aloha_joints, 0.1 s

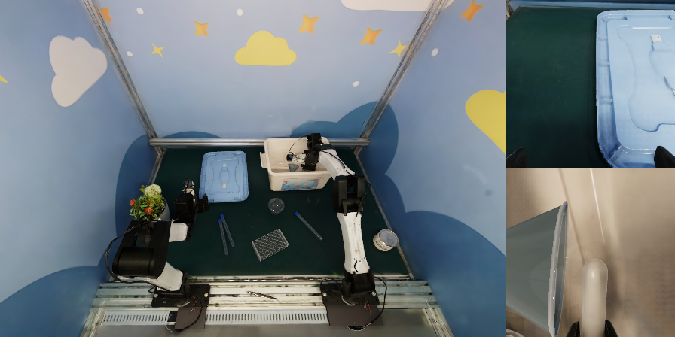R joints 6 148 132 -47 -2 -76, 602 -233 40, 45 10 -89, 89 -15 43, 15. L joints -2 90 23 39 -6 -3, 382 312 70, 87 9 -48, 10 -100 -1, 96. Camera -119 50 884, 64 -1 -77, -1 -100 0
[-0.027, 1.567, 0.404, 0.675, -0.112, -0.057, 1.00, 0.110, 2.577, 2.309, -0.821, -0.044, -1.330, 0.16]

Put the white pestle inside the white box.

[-0.027, 1.567, 0.404, 0.675, -0.112, -0.057, 1.00, 0.110, 2.567, 2.297, -0.816, -0.041, -1.327, 0.10]
